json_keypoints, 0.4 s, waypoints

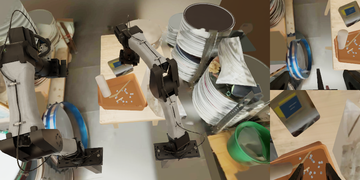R 432 -35 156, 23 2 -97, -15 -99 -6, 38. L 277 274 306, 47 -1 -88, 0 -100 2, 92. Camera -174 -29 833, 54 -3 -84, -7 -100 -1
{"right": {"points": [404.7, -37.3, 272.3, 436.5, -6.2, 157.2, 427.8, -63.6, 154.0]}, "left": {"points": [221.0, 275.9, 412.2, 277.2, 218.3, 306.9, 276.8, 330.5, 305.2]}}

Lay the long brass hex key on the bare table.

{"right": {"points": [341.4, 32.5, 223.0, 385.5, 50.5, 109.0, 347.8, 5.5, 102.6]}, "left": {"points": [221.0, 275.9, 412.3, 277.2, 218.3, 307.1, 276.9, 330.5, 305.3]}}
